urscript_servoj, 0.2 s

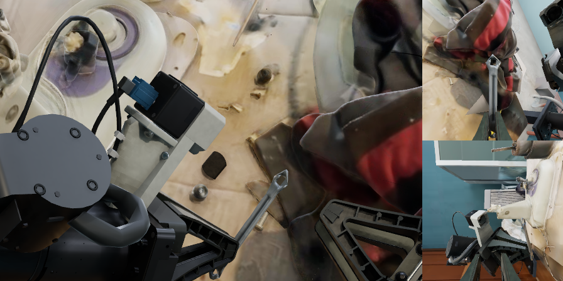R joints 22 83 22 59 -52 90, 263 -60 195, 27 96 -2, -1 -1 -100, 24. L joints -48 76 38 2 9 -39, 236 10 137, 43 -70 -57, -39 -71 59, 9. Camera 62 -56 808, 34 14 -93, 39 -92 0
servoj([0.3830, 1.4513, 0.3915, 1.0367, -0.9098, 1.5651]) # right
rq_move(188) # right
servoj([-0.8342, 1.3192, 0.6648, 0.0368, 0.1571, -0.6859]) # left
rq_move(230) # left

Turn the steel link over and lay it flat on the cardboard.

servoj([-0.8313, 1.2848, 0.5499, 0.2017, 0.1919, -0.9033]) # left
rq_move(243) # left
